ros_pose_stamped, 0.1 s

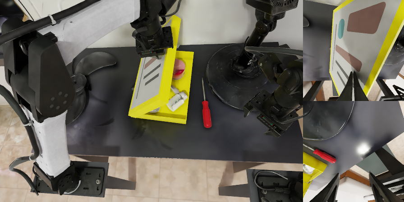R 180 -228 132, -10 11 -99, -72 -70 -1, 64. L 368 57 204, 13 -8 -99, 11 -99 10, 0. Camera -13 -2 715, 40 13 -91, 6 -99 -12
right_pose: {position: {x: 0.1796, y: -0.2282, z: 0.1320}, orientation: {x: -0.918, y: 0.389, z: 0.065, w: 0.031}}
right_gripper: {position: 0.0641}
left_pose: {position: {x: 0.3681, y: 0.0573, z: 0.2043}, orientation: {x: 0.995, y: 0.058, z: 0.061, w: 0.045}}
left_gripper: {position: 0.0000}

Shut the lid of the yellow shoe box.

right_pose: {position: {x: 0.1797, y: -0.2282, z: 0.1320}, orientation: {x: -0.918, y: 0.389, z: 0.065, w: 0.031}}
right_gripper: {position: 0.0644}
left_pose: {position: {x: 0.3657, y: 0.0276, z: 0.1869}, orientation: {x: 0.995, y: 0.068, z: 0.058, w: 0.048}}
left_gripper: {position: 0.0005}
